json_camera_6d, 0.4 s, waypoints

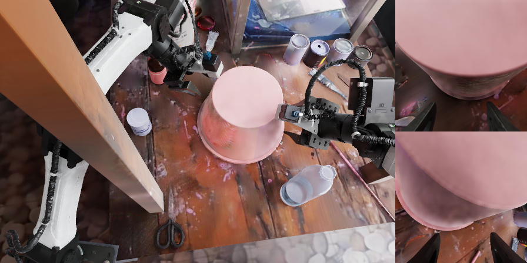R 225 -27 660, -49 -16 86, 25 -97 -3, 60. L 13 -120 704, 64 46 62, -39 88 -26, 61. Camera 718, 0 -39 -92
{"right": {"position": [0.225, -0.027, 0.660], "rotation": [-0.835, -0.203, -0.512, 0.255, -0.966, -0.033], "gripper": 0.060}, "left": {"position": [0.013, -0.120, 0.704], "rotation": [0.665, 0.069, -0.743, -0.386, 0.884, -0.263], "gripper": 0.061}}

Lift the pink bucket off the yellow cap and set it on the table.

{"right": {"position": [0.211, -0.040, 0.671], "rotation": [-0.826, -0.171, -0.537, 0.253, -0.964, -0.081], "gripper": 0.060}, "left": {"position": [0.036, -0.102, 0.706], "rotation": [0.625, 0.043, -0.779, -0.403, 0.873, -0.275], "gripper": 0.060}}
